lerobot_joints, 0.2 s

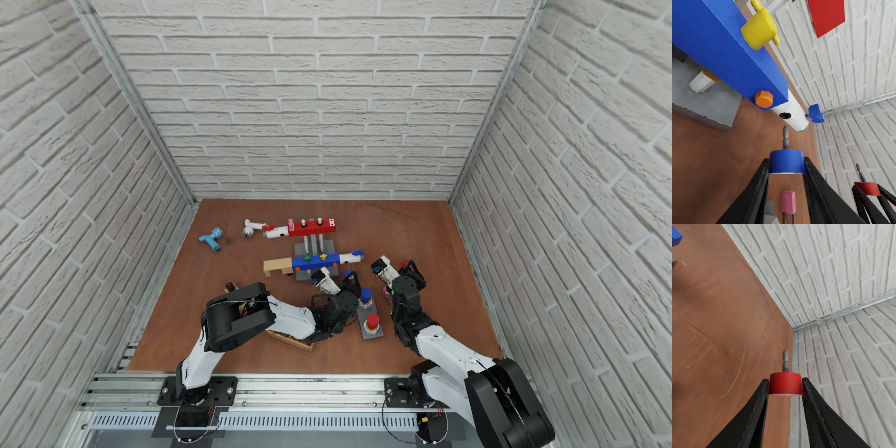R joints 22 59 13 28 37 -51, 312 -289 143, 93 -28 -25, 8 -51 85, 32. L joints -67 124 63 38 -48 -80, 311 -116 78, 93 -28 -26, 9 -51 86, 31. Camera -140 -73 889, 64 1 -77, 1 -100 0
{"right_j1.pos": 22.4, "right_j2.pos": 58.9, "right_j3.pos": 12.7, "right_j4.pos": 28.2, "right_j5.pos": 37.1, "right_j6.pos": -51.4, "right_grip.pos": 36, "left_j1.pos": -67.4, "left_j2.pos": 124.4, "left_j3.pos": 62.7, "left_j4.pos": 38.4, "left_j5.pos": -48.4, "left_j6.pos": -79.9, "left_grip.pos": 35}

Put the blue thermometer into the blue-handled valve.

{"right_j1.pos": 22.4, "right_j2.pos": 58.9, "right_j3.pos": 12.7, "right_j4.pos": 28.2, "right_j5.pos": 37.1, "right_j6.pos": -51.4, "right_grip.pos": 0, "left_j1.pos": -66.7, "left_j2.pos": 126.3, "left_j3.pos": 62.2, "left_j4.pos": 44.6, "left_j5.pos": -49.1, "left_j6.pos": -76.0, "left_grip.pos": 0}
